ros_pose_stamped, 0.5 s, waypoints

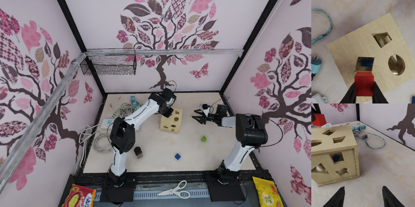R 403 -214 114, 46 85 -27, 88 -48 -2, 58. L 373 0 181, 33 -30 -90, -67 -74 0, 24. Camera -139 85 884, 65 -1 -76, -2 -100 -1
right_pose: {position: {x: 0.4031, y: -0.2137, z: 0.1141}, orientation: {x: -0.690, y: -0.402, z: -0.515, w: 0.313}}
right_gripper: {position: 0.0580}
left_pose: {position: {x: 0.3732, y: 0.0000, z: 0.1809}, orientation: {x: 0.909, y: -0.350, z: 0.212, w: 0.081}}
left_gripper: {position: 0.0239}

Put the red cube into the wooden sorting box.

right_pose: {position: {x: 0.3923, y: -0.2105, z: 0.1118}, orientation: {x: -0.677, y: -0.408, z: -0.516, w: 0.329}}
right_gripper: {position: 0.0589}
left_pose: {position: {x: 0.3856, y: -0.0123, z: 0.1755}, orientation: {x: 0.896, y: -0.365, z: 0.234, w: 0.096}}
left_gripper: {position: 0.0000}
